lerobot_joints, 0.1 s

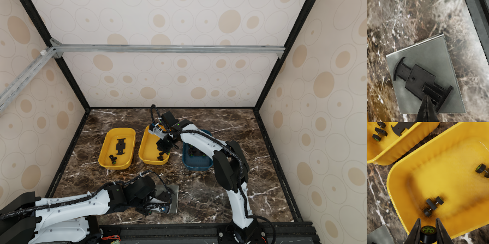R joints 39 120 101 -45 -16 -11, 363 50 107, 14 49 -86, 82 -55 -17, 20. L joints -61 70 30 -19 4 50, 127 52 45, 19 -49 -85, -89 28 -37, 0. Camera -116 -44 866, 65 -2 -76, -2 -100 2
{"right_j1.pos": 39.1, "right_j2.pos": 120.1, "right_j3.pos": 100.6, "right_j4.pos": -45.2, "right_j5.pos": -16.5, "right_j6.pos": -11.2, "right_grip.pos": 22, "left_j1.pos": -61.4, "left_j2.pos": 69.6, "left_j3.pos": 29.7, "left_j4.pos": -18.7, "left_j5.pos": 3.7, "left_j6.pos": 50.3, "left_grip.pos": 0}

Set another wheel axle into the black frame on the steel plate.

{"right_j1.pos": 43.2, "right_j2.pos": 102.1, "right_j3.pos": 82.3, "right_j4.pos": -36.3, "right_j5.pos": -13.2, "right_j6.pos": -0.6, "right_grip.pos": 17, "left_j1.pos": -61.5, "left_j2.pos": 69.3, "left_j3.pos": 29.8, "left_j4.pos": -18.7, "left_j5.pos": 3.6, "left_j6.pos": 50.2, "left_grip.pos": 0}
